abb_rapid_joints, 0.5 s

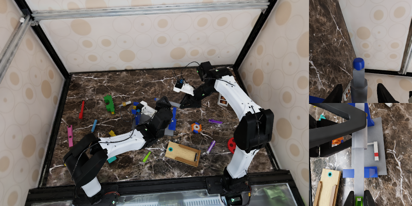R joints 13 106 97 -74 -39 -54, 337 -118 193, -5 64 -77, 93 -26 -27, 12. L joints -57 99 59 19 -40 -97, 355 -29 199, 93 -23 -27, 23 -19 96, 49. Camera -113 46 927, 54 -4 -84, -7 -100 0
T_ROB_R: MoveAbsJ [13.4,106.1,97.4,-73.9,-38.7,-53.7], vmax, fine, tool0;
T_ROB_R: g_MoveTo 11.8;
T_ROB_L: MoveAbsJ [-56.6,99.0,58.8,19.1,-40.1,-97.1], vmax, fine, tool0;
T_ROB_L: g_MoveTo 48.6;

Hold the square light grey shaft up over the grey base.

T_ROB_R: MoveAbsJ [13.4,106.0,97.4,-73.9,-38.6,-53.6], vmax, fine, tool0;
T_ROB_R: g_MoveTo 0.0;
T_ROB_L: MoveAbsJ [-56.5,99.5,59.2,18.9,-38.5,-97.0], vmax, fine, tool0;
T_ROB_L: g_MoveTo 5.8;
